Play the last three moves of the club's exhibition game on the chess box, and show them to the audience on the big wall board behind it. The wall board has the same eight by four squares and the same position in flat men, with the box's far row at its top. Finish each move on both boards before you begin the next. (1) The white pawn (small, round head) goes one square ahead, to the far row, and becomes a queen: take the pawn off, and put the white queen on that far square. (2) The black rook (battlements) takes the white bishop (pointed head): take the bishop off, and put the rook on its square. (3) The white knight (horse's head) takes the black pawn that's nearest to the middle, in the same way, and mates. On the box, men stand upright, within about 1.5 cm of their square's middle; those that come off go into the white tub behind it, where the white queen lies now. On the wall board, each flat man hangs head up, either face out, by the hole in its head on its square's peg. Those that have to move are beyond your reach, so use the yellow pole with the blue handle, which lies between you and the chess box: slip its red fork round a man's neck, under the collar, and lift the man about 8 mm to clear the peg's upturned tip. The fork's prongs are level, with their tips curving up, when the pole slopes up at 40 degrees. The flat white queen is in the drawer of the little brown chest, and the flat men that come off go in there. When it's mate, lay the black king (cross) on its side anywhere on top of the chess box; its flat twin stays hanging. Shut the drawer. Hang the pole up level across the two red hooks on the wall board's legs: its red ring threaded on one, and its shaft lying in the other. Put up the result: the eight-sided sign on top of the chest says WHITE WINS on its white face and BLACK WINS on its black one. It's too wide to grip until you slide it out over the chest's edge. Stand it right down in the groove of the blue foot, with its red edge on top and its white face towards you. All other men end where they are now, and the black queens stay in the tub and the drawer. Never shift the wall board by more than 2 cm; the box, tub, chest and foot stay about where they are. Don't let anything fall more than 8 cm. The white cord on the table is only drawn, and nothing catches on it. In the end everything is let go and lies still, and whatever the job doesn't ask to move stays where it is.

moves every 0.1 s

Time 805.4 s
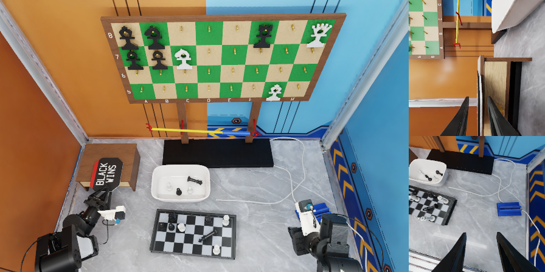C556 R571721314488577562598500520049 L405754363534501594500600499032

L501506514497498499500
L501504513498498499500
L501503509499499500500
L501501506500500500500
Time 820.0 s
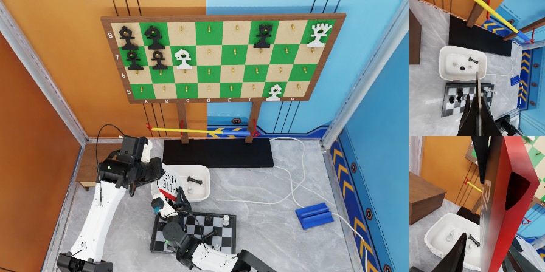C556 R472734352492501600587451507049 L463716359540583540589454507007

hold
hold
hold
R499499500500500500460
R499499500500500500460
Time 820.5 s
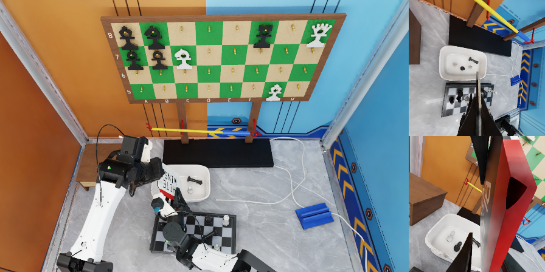C556 R472733352492501600587452508018 L463716359539583540589455507007

R500500500500500500472
R499501500500500500492
R499502499500499498494
R499502499500499497495
R499502499499499497495
R499502499499499497495
R499502499500499497495
R498502499500499497495
R499502499499499497495
R499502499499499497495
R499502499500499497495
R499502499500499497495
R499502499499499497495
R499502499499499497495
R498502499500499497495
R499502499499499497495
R498502499500499497495
R498502499500499497495
R498502499500499497495 L501501500499500499530
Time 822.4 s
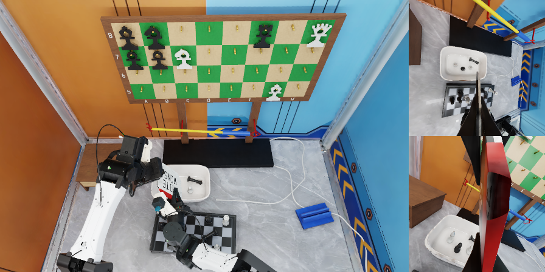C556 R473733352492501600589454507006 L463716359539583540589455507010

R499501499500499497495 L501501499499500499530
R499501499500499497495 L500501500500500500521
L497502501
L496500502501499503500
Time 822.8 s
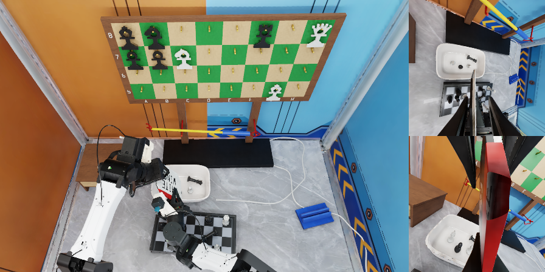C556 R472733352491501600588453508006 L465717358542583537588452506035

L495499503502498503500
L491488499502499502500
L487479494502499501500
L480468487503499501500
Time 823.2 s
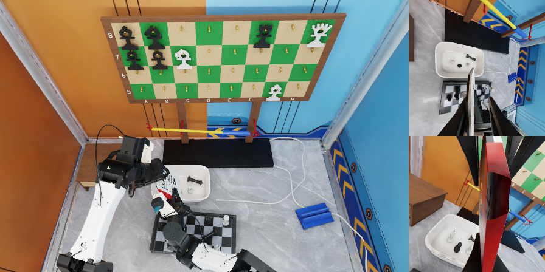C556 R472733352491501600587452508006 L465715357543582537587451506035

L475462483504499502500
L474465482504499504500
L470481477507501508500
L466500473508502512500
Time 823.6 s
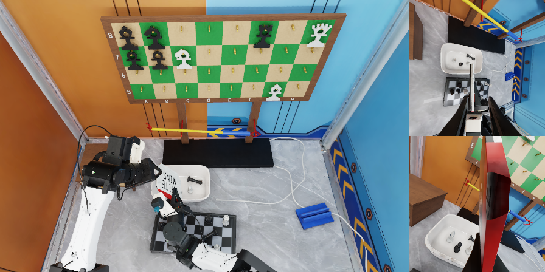C556 R472733352491501600587452508006 L459707350543582538587451505035

L461513471510503515500
L459511480515503516500
L460510486518504517500
L462509490518504517500
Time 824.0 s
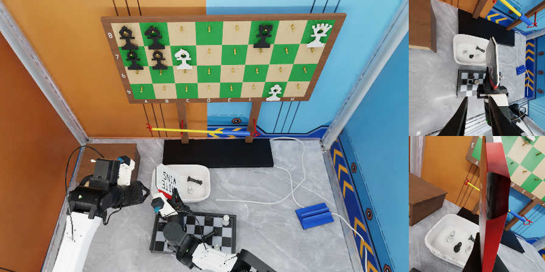C556 R472734352491501600587452508006 L449713337537583541592460499035

L464508491518504517500
L465507492517504516500
L463509489516504517500
L461510487516504519500
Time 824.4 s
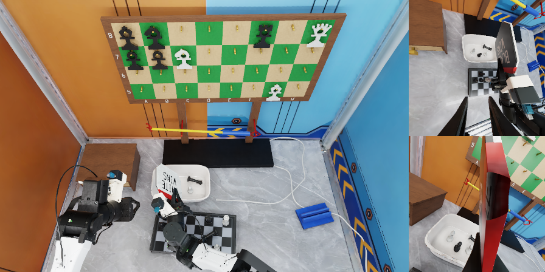C556 R472734352491501600587452508006 L441718329531582548595470490035

L465508490514503518500
R512501498497502501495 L465508489513504518500
R523504497495504501495 L464508488513504519500
R529503496494505502495 L464511486511503519500
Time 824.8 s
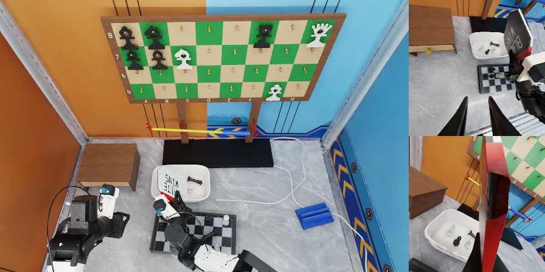C556 R475737351492505600586449510006 L433723321525580555597482483035

R537496498493506506495 L468508488510503518500
R544492500492507509495 L472504493509502516500
R546494500491507510495 L474504496507502514500
R547496500490508511495 L480501501505501512500
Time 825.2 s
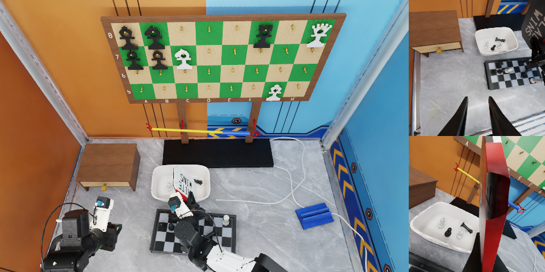C556 R488736350498513599589455508006 L427725316519578559597492479035

R545501499489508511495 L485497504504500510500
R546505497488508510495 L489494507503500508500
R534505498491506508495 L489494507503499507500
R535505497490506508495 L489494507503498506500
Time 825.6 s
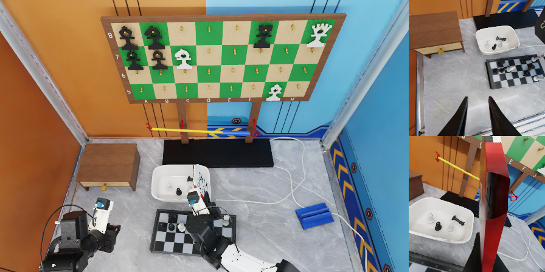C556 R501735349504522597593463505006 L427725315519578560597494477035

R536506497490507509495 L490494507503498506500
R544506496488509510495 L490494507503498506500
R548504496488511511495 L489494507503498506500
R548505495487512512495 L489494507503498506500
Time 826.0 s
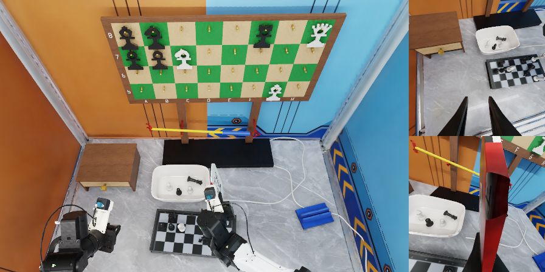C556 R514736349510533594596472500006 L427725315519578560597494477035

R542508494488510511495 L489494507503498506500
R541506495487511512495 L490494507503498506500
R543503496487512514495 L490494507503498506500
R534500497489510512495 L490494507503498506500
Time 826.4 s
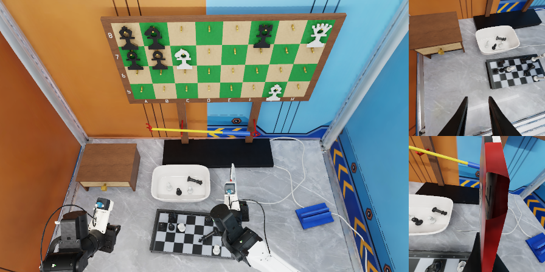C556 R528737348516545588598481492006 L427725315519578560597494477035

R535496498490511513495 L489494507503497506500
R535494497491512515495 L489494507503497506500
R530495498492511513495 L489494507503497506500
R535495497492513513495 L489494507503497506500
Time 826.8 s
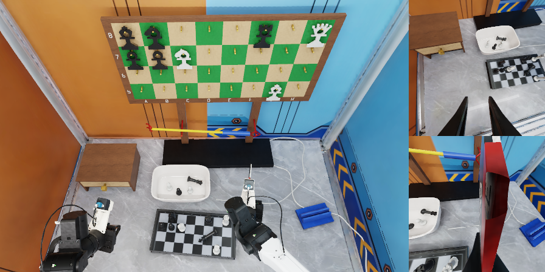C556 R540738347520556580598491481006 L427725316518578560597495477035

R535496497491513514495 L489494507503497506500
R528496497493511512495 L490494507503498505500
R532494497492513513495 L493494506502499503500
R533495496492514514495 L496496504
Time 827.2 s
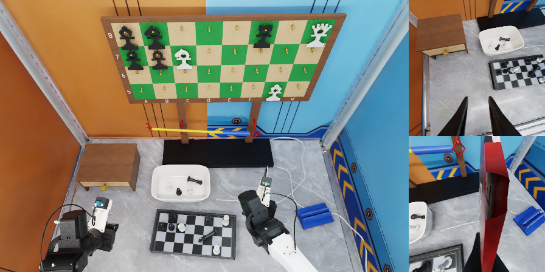C556 R551739346523565572595500469006 L425725317515578561598499478035

R538496496490516516495 L497497503
R544498495489519516495 L497498502
R542499494489519517495 L497498502
R539500494489518517495 L498498502
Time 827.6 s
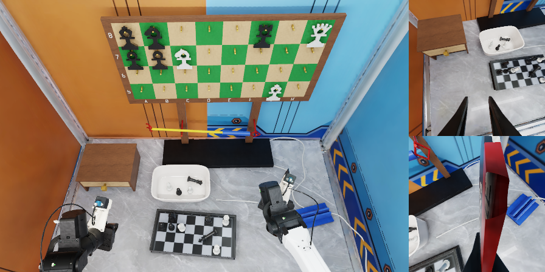C556 R565738345525575561586511451006 L425725317515578561598499478035

R537503493488518517495 L498498502
R536505494488518516495 L498498502
R535507494488519516495 L498498502
R534507493488519516495 L498498502
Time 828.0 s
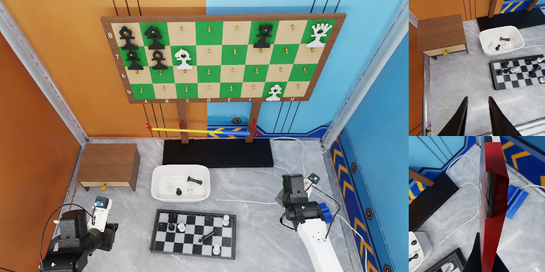C556 R579738344523584549572518433006 L425724317514578561598499478035

R534506493488519516495 L498498502
R533505493489520516495 L499498502
R533505493489520516495 L499498501
R533506492489520517495
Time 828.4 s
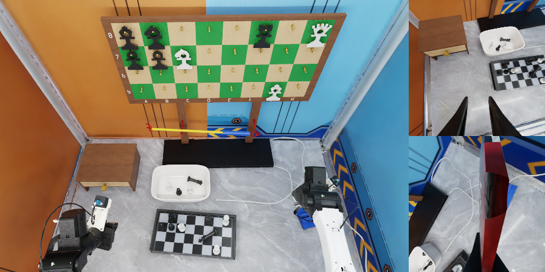C556 R591739344519591537553522418006 L424724317514578561598499478035

R533506492488520517495
R530506491489519516495
R519506492490514512495
R512511491490511511495
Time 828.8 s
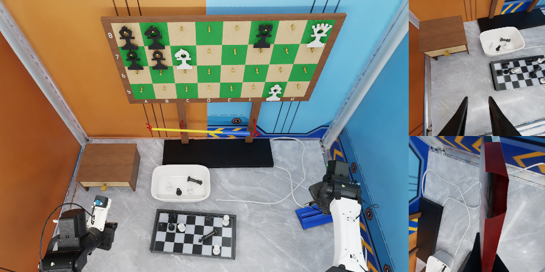C556 R602739343513595528534522409006 L424724317514578561598499478035

R510513493490509510495
R511514494490509509495
R509511495491507507495
R505511494492505505495
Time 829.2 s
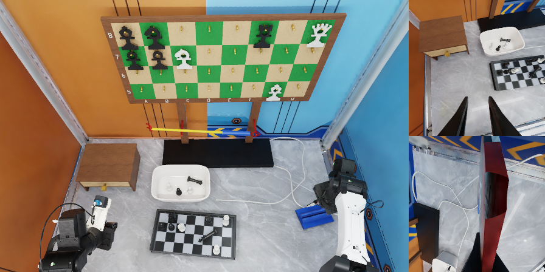C556 R605743342507598521526518405006 L424724317514578561598499478035

R500511495493503504495
R499512496494502503495
R500513497494501502495
R501514497493501502495
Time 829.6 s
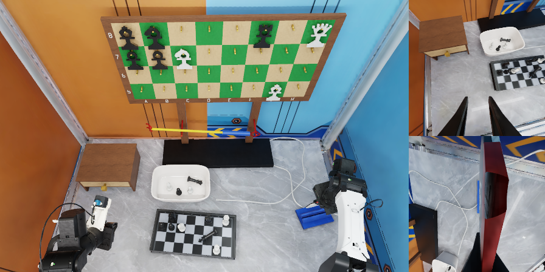C556 R605745342506598518525517405006 L424724317514578561598499478035

R501515497493501502495
R501514497493501502495
R501509497495501502495
R501505497496501501495
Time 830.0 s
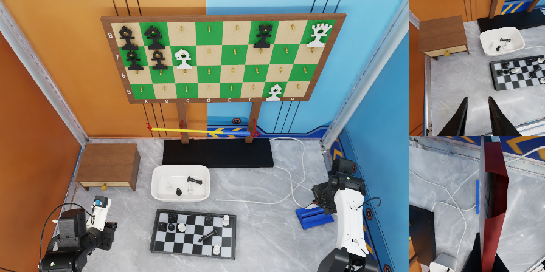C556 R605747342505599516524514404006 L424724317514578561598499478035

R501504497496501501495
R501504496496501501495
R501504497496501501495
R501504497496501501495
R501504496496501501495
R501504496496501501495
R501504496496501501495
R501504497496501501495
R501504497496501501495
R501503497497501501495
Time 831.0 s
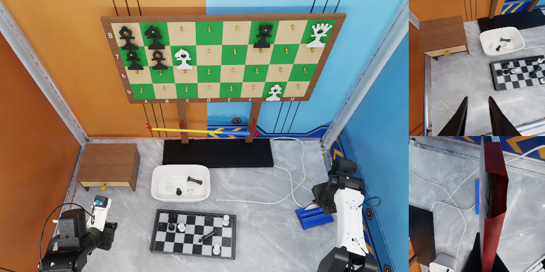C556 R604748342504599515524513404006 L424724317514578561598499478035

R501502497497501501495
R501502497
R501501497
R501502498
R501501498
R501502498
R501502498
R501502498
R501502498
R501502498
R501512496496501501495
R501519496495501502495
R501520495495501502495
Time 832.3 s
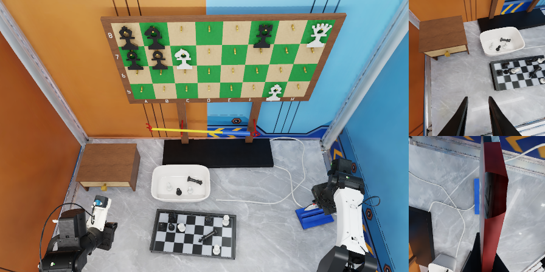C556 R604749342504599513524512404006 L424724317514578561598499478035

R501523495494501502495
R501522495494501502495
R500519497495501501495
R500518496495501501495
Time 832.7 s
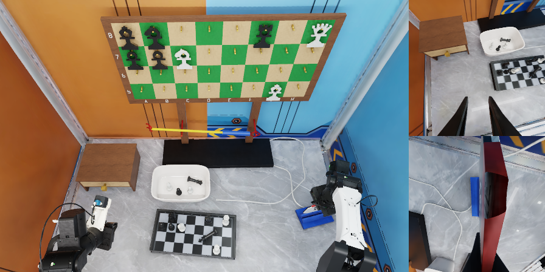C556 R604754341502600509524508403006 L424724317514578561598499478035

R500516496496501501495
R500516496495501501495
R500514496496500501495
R501509497497500501495
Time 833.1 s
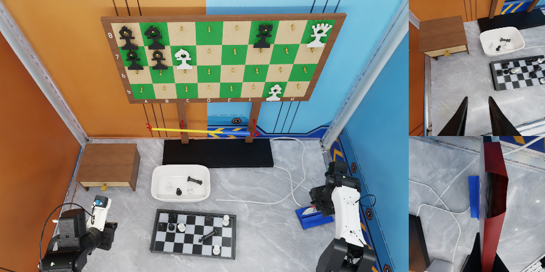C556 R604756341501600507524507403006 L424724317514578561598499478035

R501503498
R501502498
R501502497
R501502497
R501502497
R500502498
R500502498
R500502498
R500501498
R500501498
R500501498
R500501498
R500501498
R500501498
R500501498
hold
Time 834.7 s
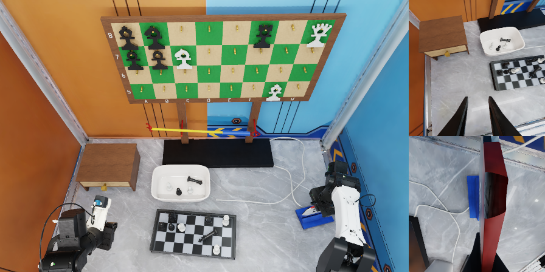C556 R605757341501600506523505403006 L424724317514578561598499478035

hold
hold
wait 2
R500506499498500500495
R500511498497500501495
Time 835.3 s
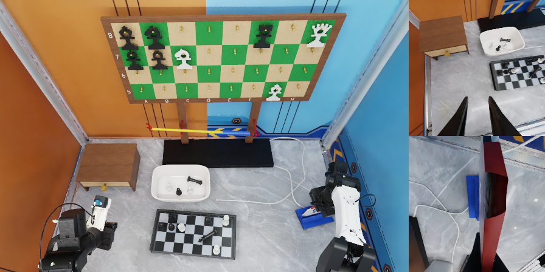C556 R604758341501600505523504403006 L424724317514578561598499478035

R500512498497500501495
R500512497497500501495
R499511498497500501495
R499512498497500501495
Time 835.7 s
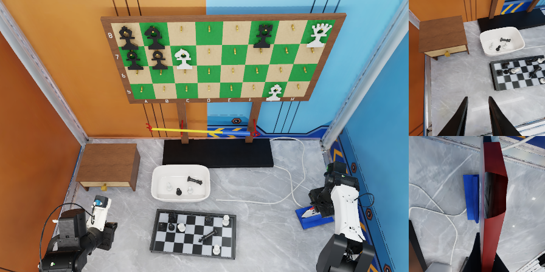C556 R605760340500600502523502403006 L424724317514578561598499478035

R499513497496500501495
R499513497496500501495
R499512497496500501495
R499510497
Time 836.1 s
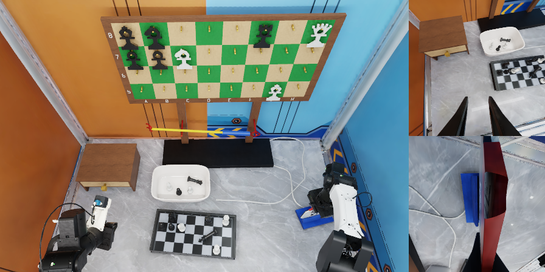C556 R605763341499600500523500403006 L424724317514578561598499478035

R500506497
R500506497
R499506497
R500506497
R500506497
R499506497
R499506497
R499506497
R500506497
R500506497
R500506497
R500506497
R499506497
R499508496
R499510495
R499510495
R498510494497500500495
R499508495
R499506496
R499506496
R499506496
R500506497
R500506497
R500506497
R500506497
R500506497
R500506497
R499506497
R499505497
R500505497
R500505497
R500505497
R500505497498500500535
R500506497498500500535
R500504498499500500524
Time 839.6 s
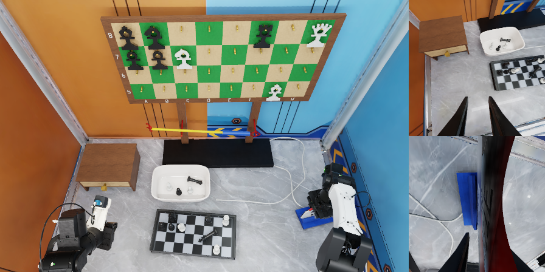C556 R605766340499600496523497403039 L424724317514578561598499478035

R500495499
R497494499
R497494499
R496485496504500500500
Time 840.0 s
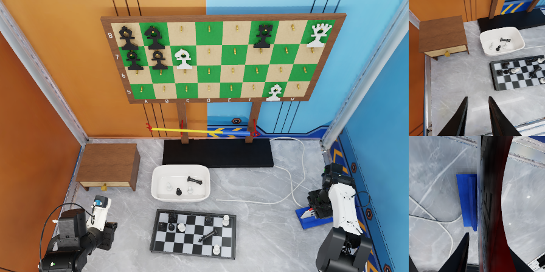C556 R605767340499600496523497403039 L424724317514578561598499478035

R495475493506500499500
R495461495511500498500
R496447500517500497500
R498432507522500495500
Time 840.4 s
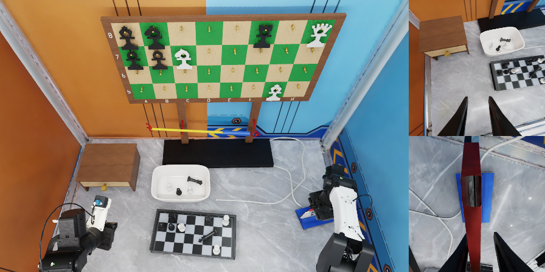C556 R605761338502600501523501403039 L424724317514578561598499478035

R500424511524500494500
R499431507521500495500
R497439503518500496500
R496456500513499498500
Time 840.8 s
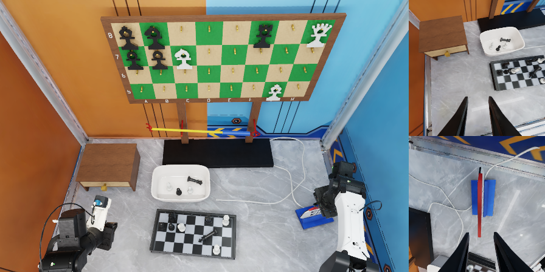C556 R605747339506599515523513404039 L424724317514578561598499478035

R496468501509499499500
R497475502508499500500
R497477503507500500500
R498477504508500500500
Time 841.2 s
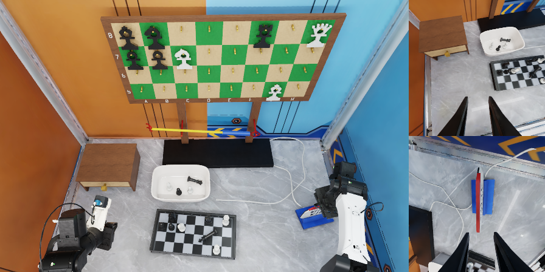C556 R605746338506599515523514404039 L424724317514578561598499478035

R498477504508500499500
R498477505508499499500
R498477505508499499500
R498477505508500499500
R498477505508500499500
R498477505508499499500
R498477505508500499500
R498477505508500499500
R498477505508500499500
R498477505508500499500
R500500500500500500500
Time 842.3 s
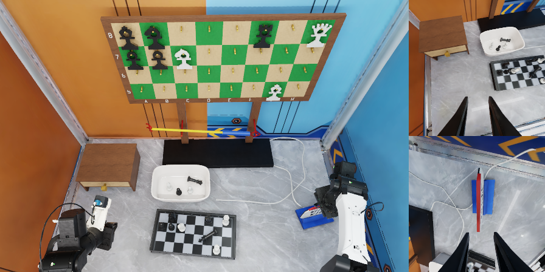C556 R605745339507598516523514404039 L424724317514578561598499478035

R500500500
hold
hold
hold
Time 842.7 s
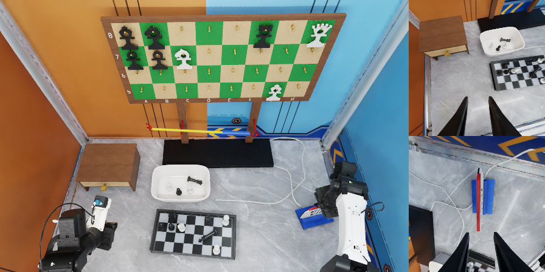C556 R605745338506599516523514404039 L424724317514578561598499478035

hold
R499496502502500500500
R499491503504500500500
R499486504506499500500
R498482505508499499500
R498483504508499499500
R499484504507499499500
R499486504506500499500
